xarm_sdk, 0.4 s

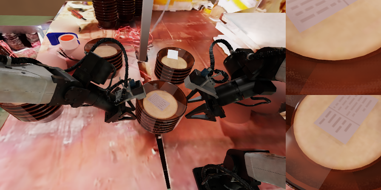R 189 -211 126, 12 70 -70, 96 -25 -9, 59. L 215 -36 79, -5 -74 -68, -100 1 7, 33. Camera -15 -14 465, 62 -14 -78, -13 -99 7
right.set_servo_cartesian([188.6, -211.5, 126.3, -173.0, -44.9, 70.7])
right.set_gripper_position(532)
left.set_servo_cartesian([214.5, -36.2, 79.0, 174.2, -47.2, -86.0])
left.set_gripper_position(301)

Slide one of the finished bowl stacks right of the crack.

right.set_servo_cartesian([188.6, -211.5, 126.2, -173.0, -44.8, 70.7])
right.set_gripper_position(527)
left.set_servo_cartesian([212.3, -36.5, 80.1, 173.2, -47.6, -86.0])
left.set_gripper_position(290)
